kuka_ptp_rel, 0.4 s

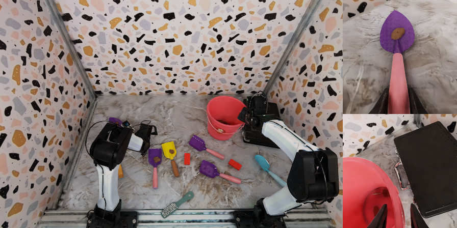R joints 5 91 65 -22 18 30, 430 -326 179, 68 -25 -69, -49 -86 -17, 33. L joints -18 119 50 14 -48 -45, 422 302 13, 61 59 -53, 70 -72 0, 24. Camera -138 67 871, 65 -1 -76, -1 -100 0

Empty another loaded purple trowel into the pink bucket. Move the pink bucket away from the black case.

R: PTP_REL {A1 -0.06, A2 -0.06, A3 -0.20, A4 0.19, A5 -0.26, A6 -0.19}
R: GRIP(11.9)
L: PTP_REL {A1 0.02, A2 -2.98, A3 0.29, A4 -2.99, A5 0.17, A6 -0.10}
L: GRIP(8.2)
